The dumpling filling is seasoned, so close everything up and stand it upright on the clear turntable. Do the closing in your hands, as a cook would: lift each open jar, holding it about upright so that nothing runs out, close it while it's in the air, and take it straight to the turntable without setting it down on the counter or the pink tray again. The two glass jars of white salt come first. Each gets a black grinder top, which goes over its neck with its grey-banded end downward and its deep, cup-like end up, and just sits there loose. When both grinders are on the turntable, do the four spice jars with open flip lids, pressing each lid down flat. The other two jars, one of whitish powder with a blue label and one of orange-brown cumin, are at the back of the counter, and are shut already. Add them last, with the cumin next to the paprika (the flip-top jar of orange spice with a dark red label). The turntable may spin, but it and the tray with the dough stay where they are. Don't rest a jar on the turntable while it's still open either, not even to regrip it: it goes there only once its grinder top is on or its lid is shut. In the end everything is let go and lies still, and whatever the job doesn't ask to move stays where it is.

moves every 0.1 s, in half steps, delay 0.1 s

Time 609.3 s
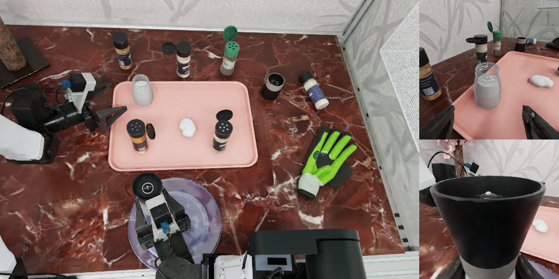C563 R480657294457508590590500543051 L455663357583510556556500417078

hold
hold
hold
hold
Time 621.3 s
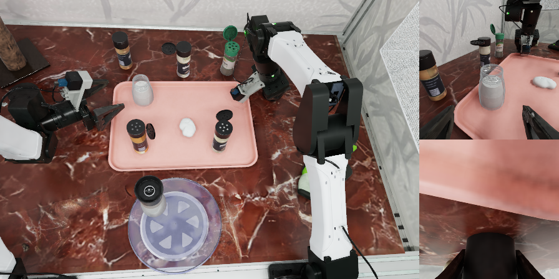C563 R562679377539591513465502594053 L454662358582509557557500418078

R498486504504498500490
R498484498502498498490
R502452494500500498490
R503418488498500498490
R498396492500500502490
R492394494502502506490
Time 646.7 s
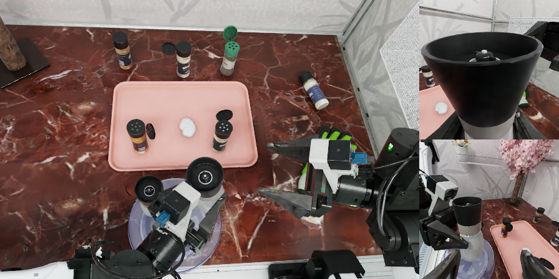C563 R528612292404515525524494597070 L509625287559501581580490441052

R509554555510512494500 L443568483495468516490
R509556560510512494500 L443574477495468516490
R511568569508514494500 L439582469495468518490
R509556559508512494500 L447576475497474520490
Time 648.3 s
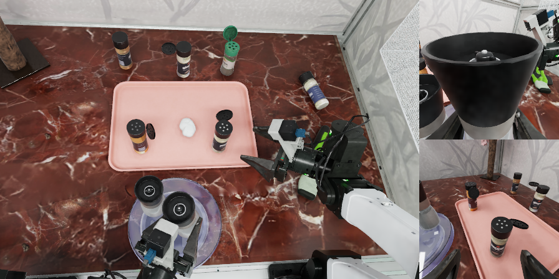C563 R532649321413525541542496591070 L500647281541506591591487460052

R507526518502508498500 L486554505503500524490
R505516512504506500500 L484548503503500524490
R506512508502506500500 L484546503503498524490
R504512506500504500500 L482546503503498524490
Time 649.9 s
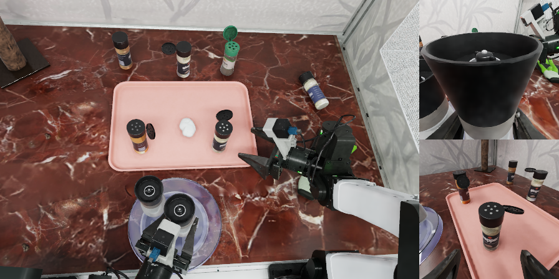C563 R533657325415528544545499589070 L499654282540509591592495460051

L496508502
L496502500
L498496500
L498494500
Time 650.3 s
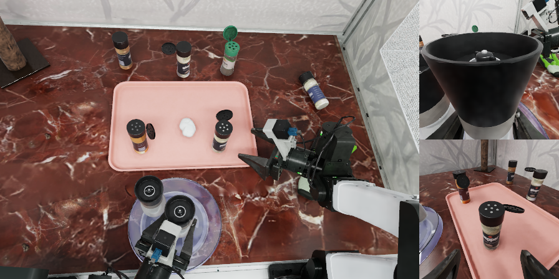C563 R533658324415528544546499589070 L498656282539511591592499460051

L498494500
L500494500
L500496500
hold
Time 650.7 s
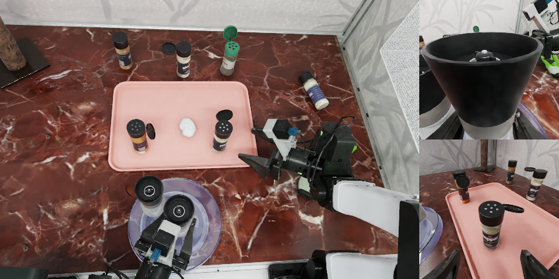C563 R533658324415528544546499589070 L498656282539510592592498461051

hold
hold
hold
hold
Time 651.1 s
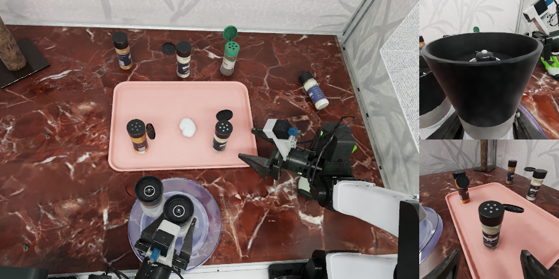C563 R533658325415528544546499589070 L498656282539510592592498461051

R481496523506504500500 L502510500
R464494546514508501500 L504518502
R459488556518510501500 L504522502
R447490558518508503500 L504528502502500502490
R439488561518506505500 L502526502
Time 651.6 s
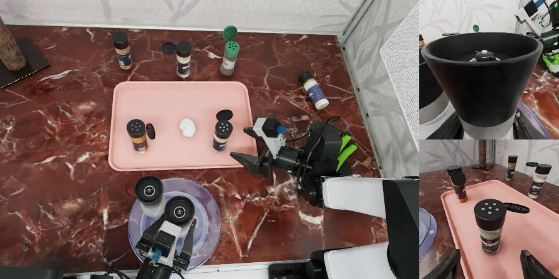C563 R528661328416529545547500588070 L498658282539510592592499461051

R444490551514504505500 L502522502
R448496540510502504500 L500516502500500500490
R452498534508500504500 L500512502500500500490
R467506518502498502460 L498506502500500502514
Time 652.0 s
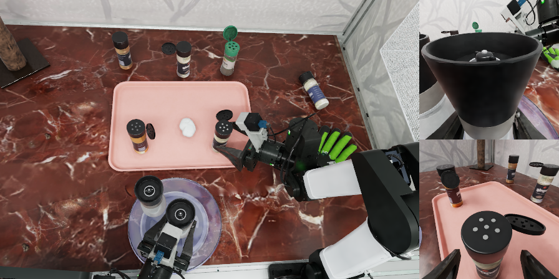C563 R520665333416529545547499588070 L498662282539510592592500461051

R484508503498500500460 L498504502500500504512
R496498500500500500460 L498502502500500504511
R498494500502500500464 L498508502500500506500
R498494500502500500464 L489502487500504508500
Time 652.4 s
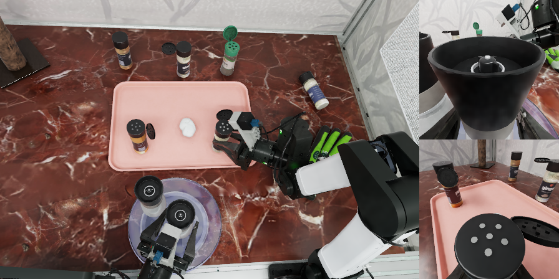C563 R517667333415529544546501589037 L498662282538509592592499462063

R496494500502500500464 L481496473500508510500
R498496500 L470488449501516514500
R498496500 L467484430501522518500
R498496500 L473494445501518518500
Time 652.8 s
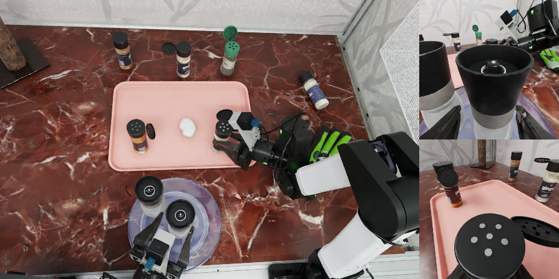C563 R517667333415529544546501589037 L495658278542509590591500458063

R496488500 L489494445501520520500
R496480502504500502490 L505498440503526524500
R496474502 L513494429503532526500
R496472502 L533480437501534524478
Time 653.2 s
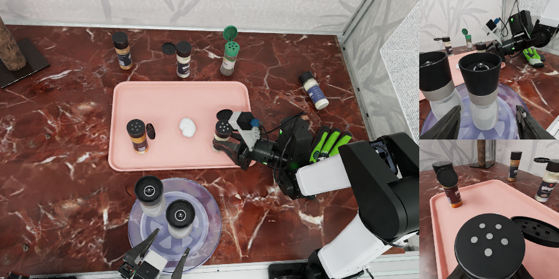C563 R517667333416530545547501588037 L494653268553510585585502447063

R496472502 L550472454501534524478
R496474500 L566466461499536524488
R496478500 L556482469501534524500
R496472502500498500490 L555480489501536526482
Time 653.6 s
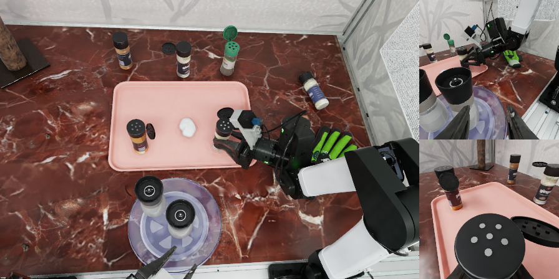C563 R518664333416529545547500588037 L501644261564512576576502435041

R496468502 L554474505499540526482
R496462502 L559462513497544524491
R496452504502498502490 L557456519495550520486
R494446504500496502490 L551466524495554524486
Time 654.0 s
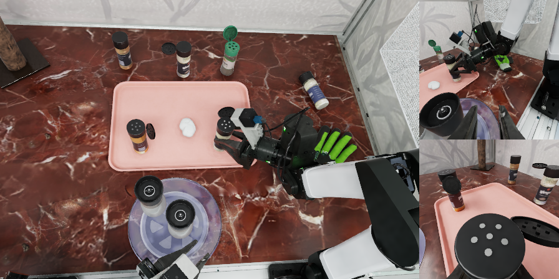C563 R518662332416531544547502588037 L508636265572515567568504427021

R494450504 L539488516497548524492
R492438490502488502490 L531490517495548524490
R491428472502480502490 L527494521495550524490
R495434444500470504490 L516500535493546522500
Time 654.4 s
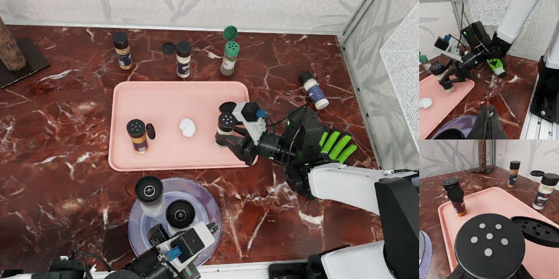C563 R518656331415531543546503589037 L512631273580521556556507417001

R498444422502464506490 L511504531491546520500
R500470414498462504490 L512516511491546518500
R500482410496462504490 L503516516489548518500
R501486404498462504490 L499512526489548518500
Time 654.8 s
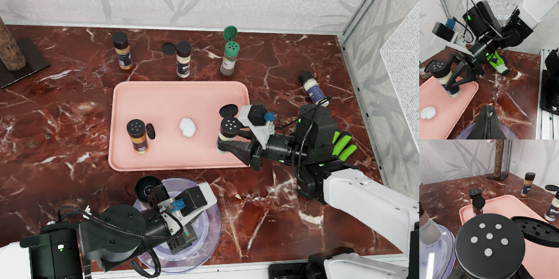C563 R517647322410529532534501594037 L511630284585528546545508411000

R498484410500464504490 L492512540487550515500
R498482416502466504490 L490516540487554515500
R497486442502474504490 L496518510487548513500
R496488454502480504490 L496518506488548509500
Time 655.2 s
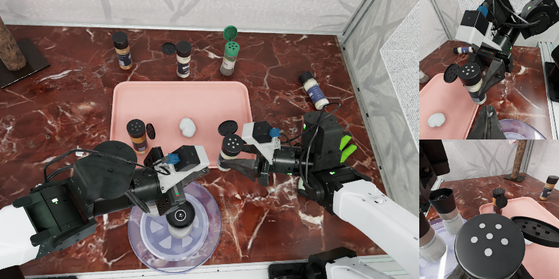C563 R518645311406528519520501598037 L508630298588534534534508406000

R498486464502482504490 L491514514488546507500
R498484468504484506490 L489510529488542505500
R497484474504486506490 L494520536490534504500
R497482482504488506490 L505526522490532502500
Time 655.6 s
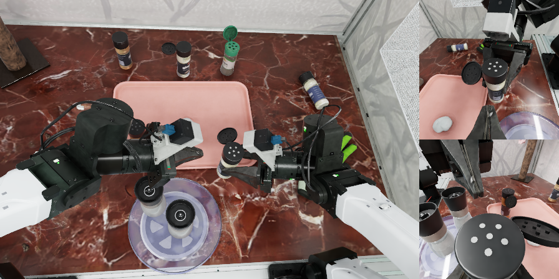C563 R518644307405528514515501599037 L506632307590538522521507402000

R499484486504490504490 L509532516490528502500
R499484488504492504490 L509526516490524502500
R498482490504492504490 L507516512492520500500
R498480492504494506490 L506508506492518500500
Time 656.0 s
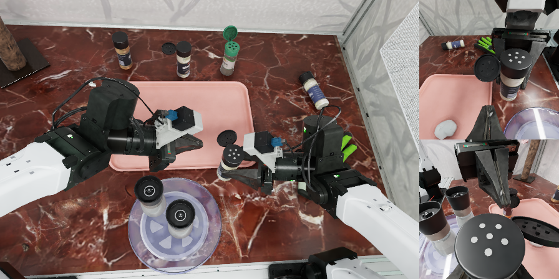C563 R518645306405528513514501599037 L506637313590540514513506401000

R498482496504494506490 L508510496492514500500
R496482496504494506490 L512512491490510500500
R498484498504496504490 L515516487488508501500
R498486502 L517516489490506500500
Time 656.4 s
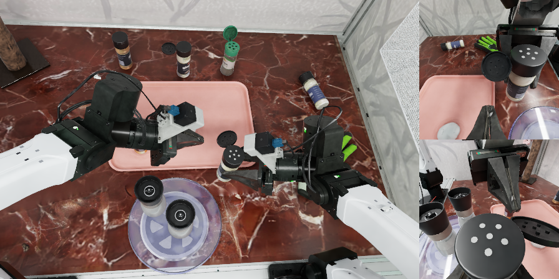C563 R517644305405527512512501599037 L507639316591541513511506401000

R498488506 L518516491490506502500
R498488506 L520516491490504502500
R498488506 L516514491490504502500
R498488506 L512508491490504500500
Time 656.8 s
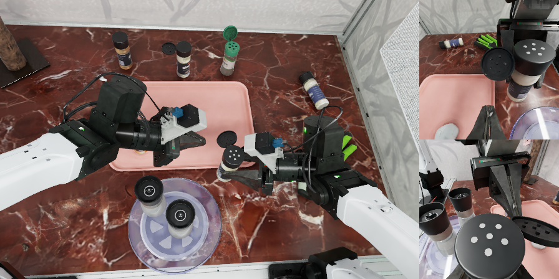C563 R517644305405527512512501599037 L508641316590542512511506401000

R498488506 L510502492490504500500
R498488506 L508502490490504500500
R498490506 L508504490490504500500
R498494504 L509504488490504500500
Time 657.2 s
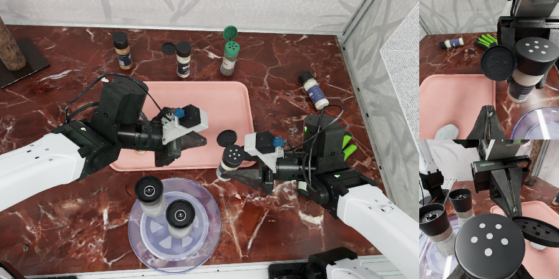C563 R517643305404527511512500599037 L508641316590542513511506401000

L509504488490504500500
L506500490492504500500
L502500492494504500500
L500500494
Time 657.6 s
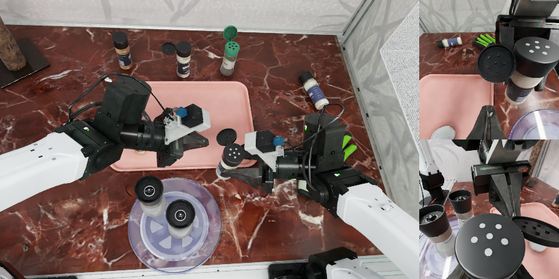C563 R517643306404526511511499599037 L510641316590542511511504401000

L498504494
L498504496
hold
hold
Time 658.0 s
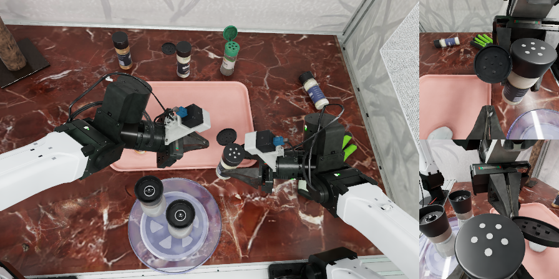C563 R517642306404526511511499599037 L510641315590542509509502400000

hold
R502500502 L514502503498498504500
L528504505496496506500
L542500504496496508500
L546500502496496508500
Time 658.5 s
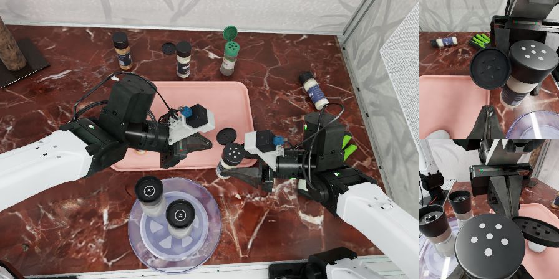C563 R517642306404526511511499599037 L512642314590543507508500400000

L526470501498496506500
L508442502500496504500
L496448504500494504500
L496434504504494502500
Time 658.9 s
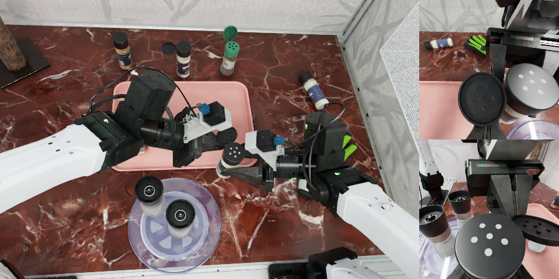C563 R517642306404526511511498599037 L518639314589546505507497400000

R498504498 L496418502506496498500
L498414502508494496500
L500416498510494494500
L503432488510494494500
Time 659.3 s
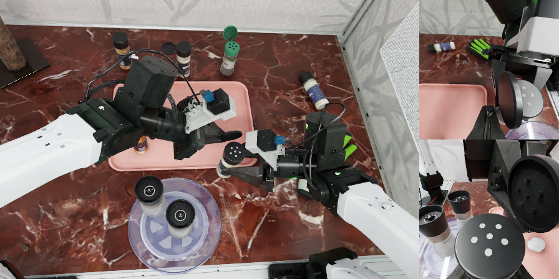C563 R517642306404526512512498599037 L518631315589546506508497400000

L503446480508494496500
L505464474508494498500
L505474472508494498500
L506484468508494496500
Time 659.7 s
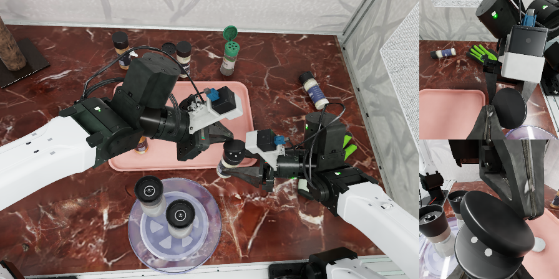C563 R517642306404526511511499599037 L520626311589545507508499400000

L506494466506496496500
L508504462504500496500
L512512459
R502500504 L512534457498506498500
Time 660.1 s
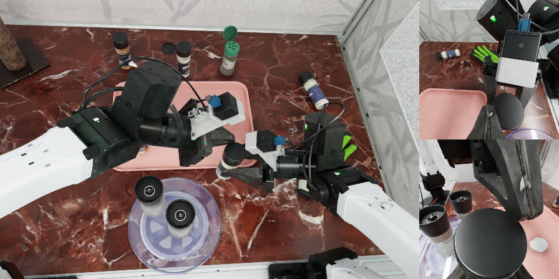C563 R517642305404526510511500599037 L520626311589544513513503401000

R502500504 L510554456494508500500
R502498506 L508544454492512502500
R500494508506504500490 L506532452490512506500
R500492506506502500490 L488502449488514507500
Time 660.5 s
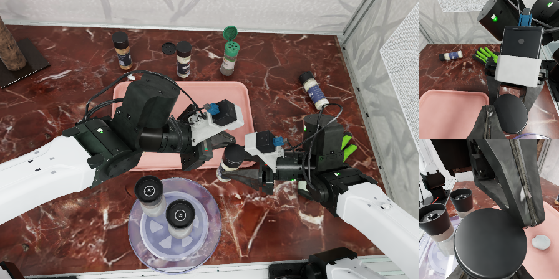C563 R517644305404527510511502599037 L521628311590541516515506401000

R500492506 L471478445488516509500
R500494504 L467468442488516507500
R498496490502496500490 L461458442490518504500
R499504474498492498490 L461450444494520498500
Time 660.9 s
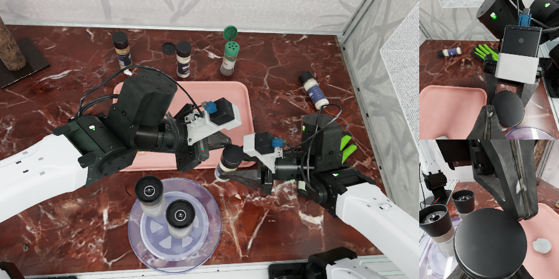C563 R516643305404526509509499600037 L518626309588545515515503401000

R496510452494486496490 L444464457496520496500
R495512432492478496490 L425474484500512494500
R494514424490474496490 L416486504504506492500
R494516412488468497490 L415508514506502492514
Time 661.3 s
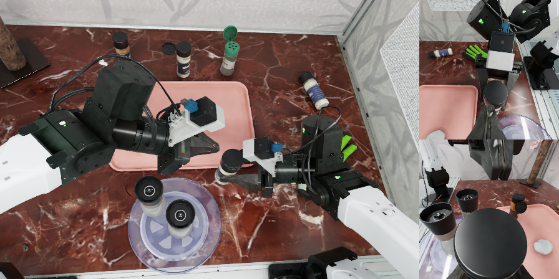C563 R516643301404528507506497600037 L510621305590543506508499400000

R493514402488464497490 L421524516508502490509
R491506391490460500490 L423528526513502489506
R489508395494460502490 L426528531515500489519
R487512401496462502490 L431524529517500489521
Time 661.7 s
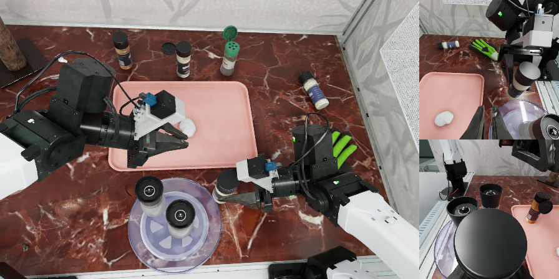C563 R514645291405531494493497600037 L497627310591541508511497401013

R486518407496464502490 L435528525515500489512
R492520420494472502490 L449522518512502491500
R495526446492482502490 L447524518512500491523
R491528470492492502490 L443528521512500491523
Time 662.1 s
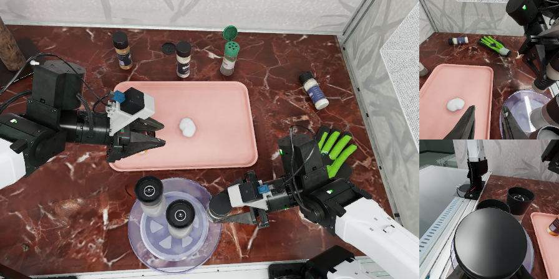C563 R511647281407532481478493597037 L487632315592537512514499401034

R487530483492496502490 L431542527510498490512
R489528487492498500490 L445538519510498492500
R491526488490498500490 L447538516510498492514
R493526484490498500490 L445536515512498493514
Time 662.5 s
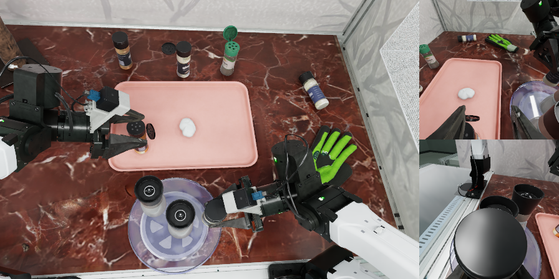C563 R509650280407531481477492597037 L477637320593534517518500402055

R493532478488496499490 L433544523512496493508
R497528476488496497490 L447538516510498494500
R499524478490496498490 L451542510508498494500
R501520478490494500490 L456542508508498494500
